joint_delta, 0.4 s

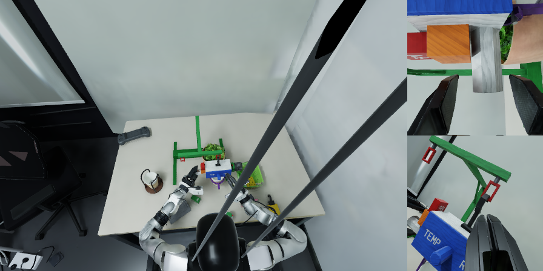R joints -26 -68 32 -34 26 -9 -27, 307 -78 269, 77 53 36, 28 -79 54, 0. L joints -40 49 -37 -8 34 6 -4, 390 58 174, 84 -55 -2, -2 0 -100, 52. Camera -59 41 1023, 62 -3 -78, -6 -100 -1

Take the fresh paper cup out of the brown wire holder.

L624647571321454548454504
